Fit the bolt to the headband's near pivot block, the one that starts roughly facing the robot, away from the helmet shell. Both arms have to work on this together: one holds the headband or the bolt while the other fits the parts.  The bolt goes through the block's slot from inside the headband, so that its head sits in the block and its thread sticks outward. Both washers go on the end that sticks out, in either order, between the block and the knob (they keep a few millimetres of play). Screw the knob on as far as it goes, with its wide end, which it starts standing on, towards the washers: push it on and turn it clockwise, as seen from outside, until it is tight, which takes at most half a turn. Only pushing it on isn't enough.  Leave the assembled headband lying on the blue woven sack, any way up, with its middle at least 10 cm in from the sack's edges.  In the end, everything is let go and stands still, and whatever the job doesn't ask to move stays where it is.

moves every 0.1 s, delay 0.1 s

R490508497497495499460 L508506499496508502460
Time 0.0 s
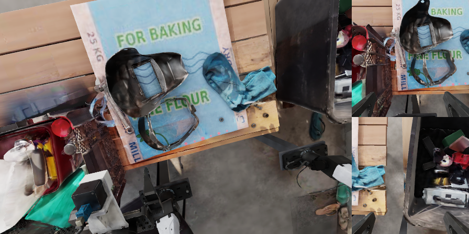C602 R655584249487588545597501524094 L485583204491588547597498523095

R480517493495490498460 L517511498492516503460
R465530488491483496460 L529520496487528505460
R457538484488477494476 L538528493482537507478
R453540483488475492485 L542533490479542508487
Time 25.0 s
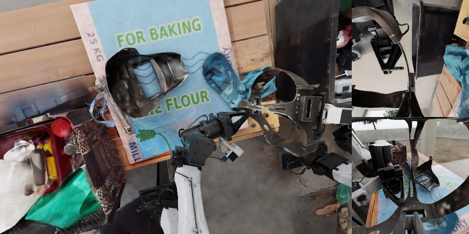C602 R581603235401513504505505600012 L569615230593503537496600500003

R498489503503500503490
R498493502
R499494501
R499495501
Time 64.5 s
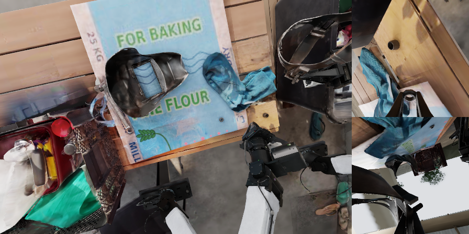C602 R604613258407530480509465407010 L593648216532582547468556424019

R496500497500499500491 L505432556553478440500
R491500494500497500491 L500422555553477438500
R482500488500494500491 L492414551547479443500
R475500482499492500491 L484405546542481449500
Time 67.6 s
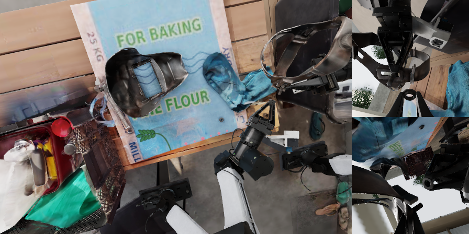C602 R594613250410530469519464409010 L591620240543501590540590480019

R500498500 L496478501504498493500
R500498500 L497483501503499495500
R500498500 L498490500502499497500
R500498499 L499493500
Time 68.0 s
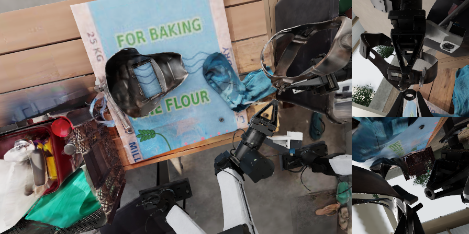C602 R594613250410530469519464409010 L590616240542496591544588483019

R500498499 L499493500
L499494500
R500498500 L499494499
R500498500 L499494499
R500498500 L499494499
R500498500 L499494499
L499494499
L499495499
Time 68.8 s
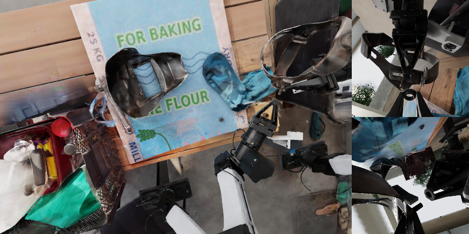C602 R594613250410530469519464409010 L590615240541495591545588484019

L500496499
L500499500
hold
hold
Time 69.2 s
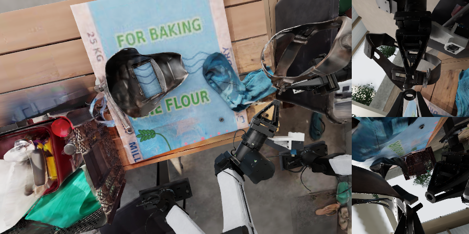C602 R594613250410530469519464409010 L590614240541494591546588485019

hold
R499499498 L499501501
R497499497500499500491 L497500502
R495500495500498500491 L496500503
R494501495 L495500503500499500500
R495502495499498500491 L496500503
R496502496 L497501502
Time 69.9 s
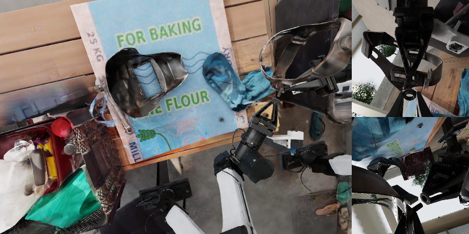C602 R592612249410530467521465409010 L588614241540494591546588486019

R496502496499498500491 L497501502
R495502496 L498501501
R496502496 L499500500
R497502497499498500491
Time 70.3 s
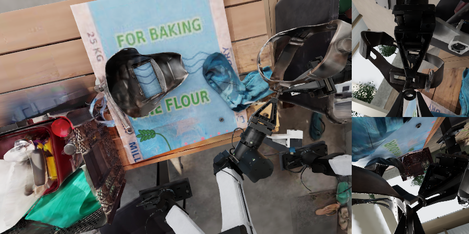C602 R591612248411530466522465409010 L588614242539494592546588486019

R497504497 L499498500500500500500
R497505497498498499491 L499496500501500499500
R496508497497498499491 L499494499
R496511498496498499491 L499493499
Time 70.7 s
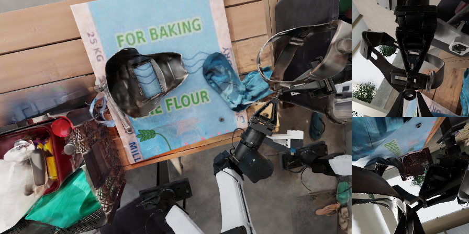C602 R591612248411530466523465409010 L587613242539493592546588486019

R496514498495498498491 L499492499501500499500
R496516499494499498491 L499493499
R497516500495499498491 L499496500
R496516499495499498491 L499497500
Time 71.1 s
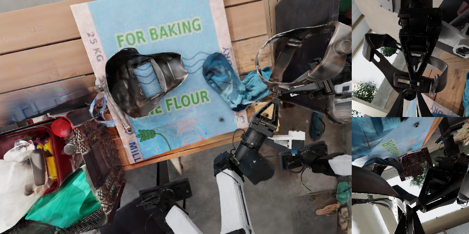C602 R591612247411530465524465410010 L587611242539493592547587487019

R494513497496498498491 L499499501
R493510495498497499491 L498502502
R494504495499497499491 L499506502500500501500
R496499496501498500491 L500511502499500501500
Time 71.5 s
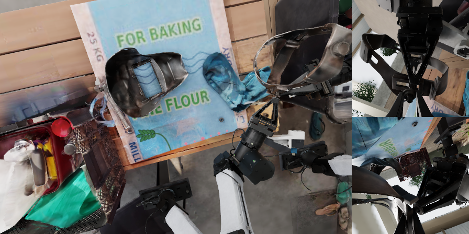C602 R589612245412530463526464410010 L587611242538493592547587487019

R498502498 L500507501
R498505499500499499491 L500504501500500500500
R498505499 L500505501
R498505499 L500505501
R499505499 L500505501
R499505499 L501505501
R499505499 L501505501
R499505499 L501505500
R499505499 L500505501
R499505499 L500505501
R499505499 L501505501
R499504499 L501505500
R500504500 L501504500
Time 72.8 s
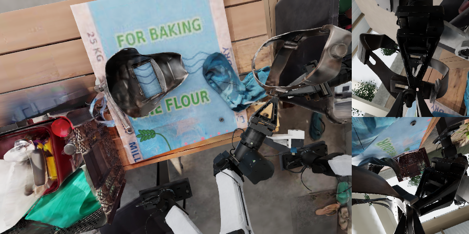C602 R588612245412529462527465410010 L586611242537493592547587488019

R500504500 L501504500
R500504500 L501504500
R500504500 L501504500
R500504500 L501504500
R500504500 L501504500
R500504500 L501504500
R501504501 L501504500
R501504501 L501503500
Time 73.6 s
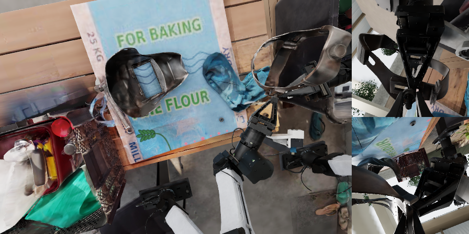C602 R588612244413530462527465410010 L586612242537492592548587488019

R501504501 L501503499
R501504501 L502503500
R501504501 L502504500
R501504501 L501503500
R501504501 L501503500
R501504501 L501503500
R501504501 L501503500499501501514
R501504501 L501503499499501501509
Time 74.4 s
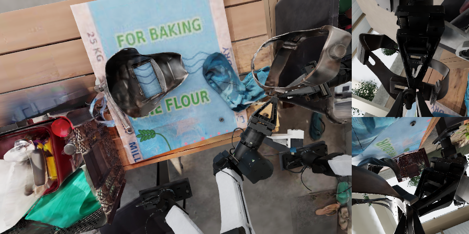C602 R588612244413530462527465410010 L586612242537492592548587488021

R501503501 L501504499
L502505500
L501505500
L501506500
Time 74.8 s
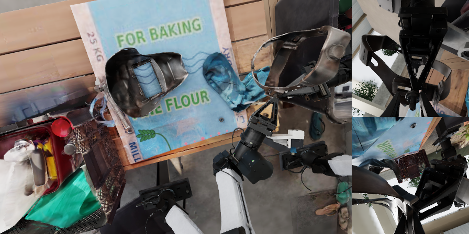C602 R588612244413531462527465410010 L586611242537491592549587489028

L502505500
R499501500 L505505497499502502500
L509505494499503502500
L514505490499504502500
L517505487499505502500
R502500503 L520505484499506502500
R505500507499502500491 L521505483498506503500
R513499514499506500491 L520505483498506503500
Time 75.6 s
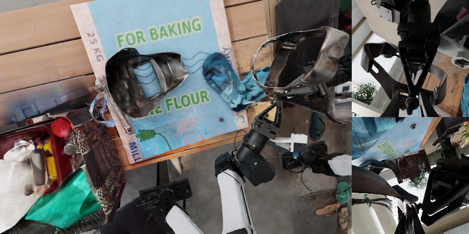C602 R588613244413531461527464411010 L590610239541490591549586487028

R520496520500508501491 L520504483499506503500
R525495524501510501491 L509508485493505510513
R524495522501510501491 L498512487488504517513
R523495520501509501491 L485517486480504527508
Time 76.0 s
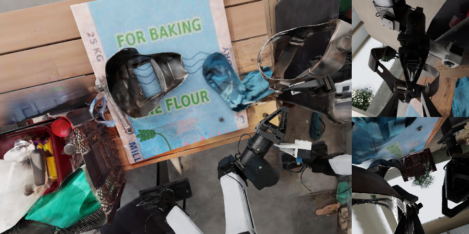C602 R594614250410531468520463409010 L594611235546493589546587483037

R524495519501509501491 L477524483473505534500
R523494517501508501491 L472538482466506541500
R520495515500507501491 L469551481460506545500
R513494509500505501491 L467558478456507546500
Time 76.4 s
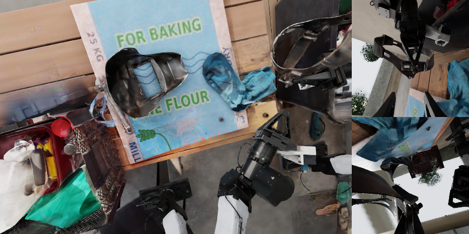C602 R601614256408531477511464408010 L589607233547518586527590466041

R509494506500503501491 L462560472452507546500
R505494504 L457556466450507544500
R504494503 L453551461448507542500
R503494502 L451553457445507540500
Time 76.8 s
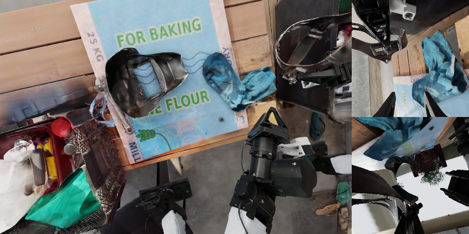C602 R603614257407531479509463407010 L583614232538559571500577436041

R503494502 L448557452442506539500
R503494502 L448557448441506536500
R503494502 L450551445441505533500
R502494502 L459551448455504524500
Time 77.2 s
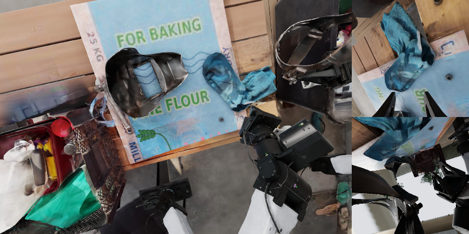C602 R603614257407531479509463407010 L574625230517592535482538409041

R502494502 L467552452468504516500
R502495503 L475547457480504510500
R503495503 L484542469486504506500
R502494503 L490531479491504504500
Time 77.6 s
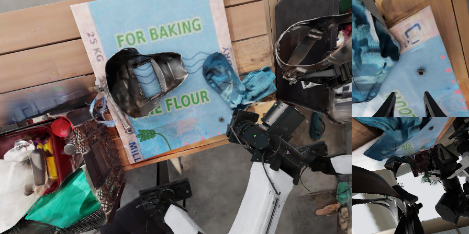C602 R603614257407531479509463407010 L567640222504600509479510403041

R502494502 L494522485493503503500
R502494502 L493515486493503503500
R502494503 L493510484492503503500
R502494503 L491509482492503504500
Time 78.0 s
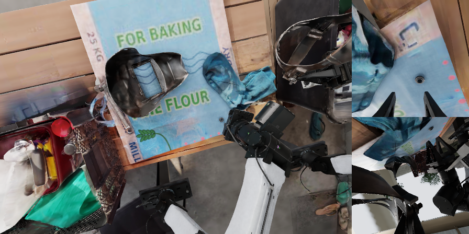C602 R603614257407531479509463407010 L567645222505599510478510403041

R502494503 L490509481491503505500
R502495503 L489509480491503505500
R503494503 L489509480491503505500
R502494502 L489508480491503505500
R502495502 L489508480491503505500
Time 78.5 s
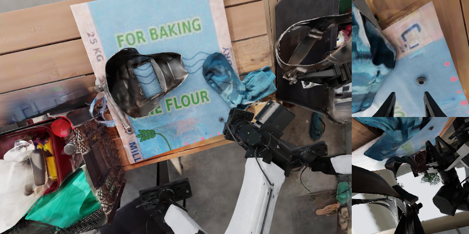C602 R603614257407531479509463407010 L567645222505599510478511403041

R501495502 L489508480491503505500
R501495502 L489508480491503505500
R501495502 L489508480491503505500
R501495502 L489508480490503505500
R501495502 L490507482491503504500
R501495502 L491506484493502504500
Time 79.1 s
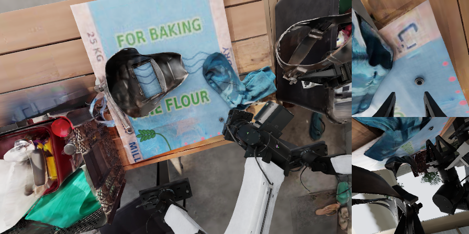C602 R603614257407531479508463407010 L567646221505600508477509403041

R501495502 L492504487494501503500
R501495501 L492503488494501503500
R500496500 L493501489495501503500
R500497500 L493501489495501503500
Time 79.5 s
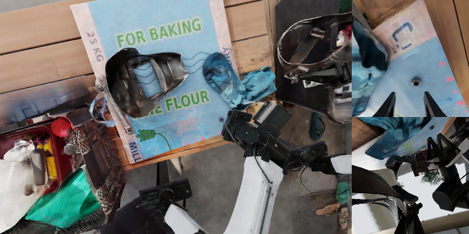C602 R604613258407531480508464407010 L567647220504600507476508403041

R499498500 L493501489495501503500
R499498500 L493501489495501503500
R499498500 L493501489495501503500
R499498500 L494501491496500503500
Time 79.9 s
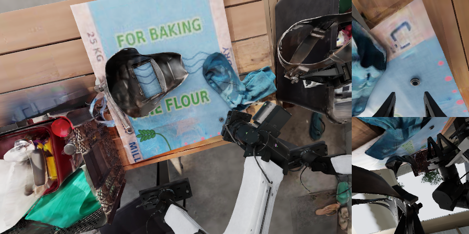C602 R604613258407531480508463407009 L566647220503600506476507403041

R499498500 L496501493497500502500
R499498500 L498501496
L499501498
hold
